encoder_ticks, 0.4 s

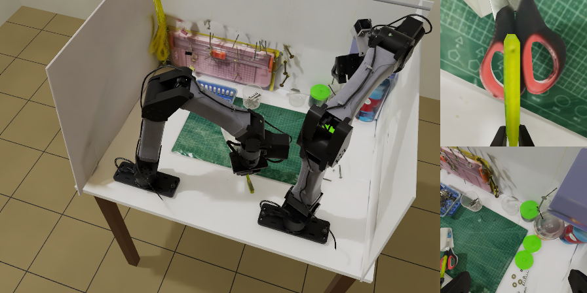R joints -23 87 107 -84 -33 -45, 328 -266 324, 54 38 -75, 52 -85 -6, 92. L joints -74 103 66 -53 -9 -104, 112 -56 32, 15 6 -99, 49 -87 2, 13. Camera -547 -192 1083, 56 19 -81, 32 -95 0
1785,3042,3261,1097,1667,1535,92,1202,3218,2794,1443,1950,862,13

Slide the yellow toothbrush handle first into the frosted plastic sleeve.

1785,3042,3261,1097,1667,1535,92,1202,3219,2802,1423,1945,862,8
